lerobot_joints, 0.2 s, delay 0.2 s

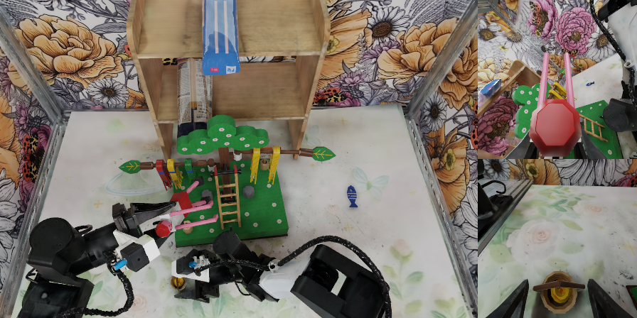R joints 54 122 53 38 -37 -18, 204 146 31, -7 91 -41, 100 8 0, 68. L joints -9 50 40 9 56 46, 244 122 334, 42 -91 0, -64 -29 -71, 34. Camera -8 14 926, 53 -2 -85, -2 -100 1
{"right_j1.pos": 54.3, "right_j2.pos": 121.5, "right_j3.pos": 53.3, "right_j4.pos": 38.3, "right_j5.pos": -37.1, "right_j6.pos": -18.3, "right_grip.pos": 73, "left_j1.pos": -9.3, "left_j2.pos": 50.0, "left_j3.pos": 40.2, "left_j4.pos": 9.1, "left_j5.pos": 55.5, "left_j6.pos": 45.6, "left_grip.pos": 36}

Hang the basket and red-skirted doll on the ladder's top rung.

{"right_j1.pos": 54.3, "right_j2.pos": 121.7, "right_j3.pos": 53.7, "right_j4.pos": 38.2, "right_j5.pos": -37.1, "right_j6.pos": -18.3, "right_grip.pos": 65, "left_j1.pos": -9.3, "left_j2.pos": 50.0, "left_j3.pos": 40.2, "left_j4.pos": 9.1, "left_j5.pos": 55.5, "left_j6.pos": 45.6, "left_grip.pos": 25}
